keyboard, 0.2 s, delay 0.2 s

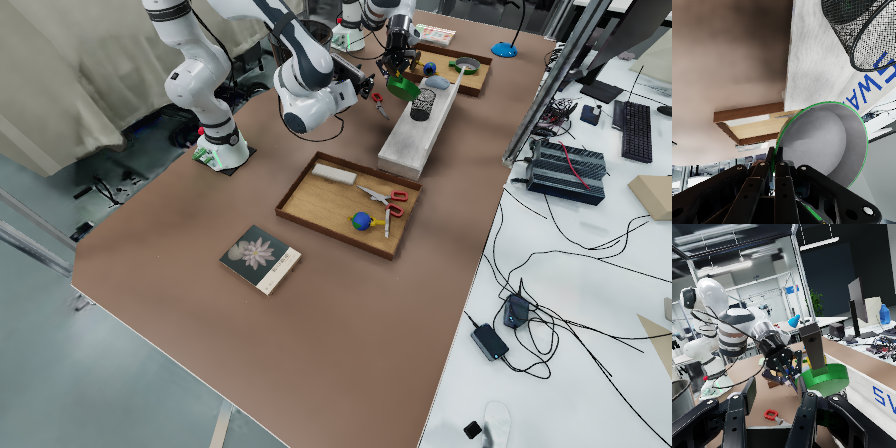R 89 529 963, 58 6 81, 78 25 -57, 50. L 191 632 1079, -19 59 -78, 90 -21 -37, 4. Camera 866, -1 82 57, 100 1 0

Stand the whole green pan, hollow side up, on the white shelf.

R> a8 r3 s13 x1 L> d7 f4 s20 i4 e3 l6 x4
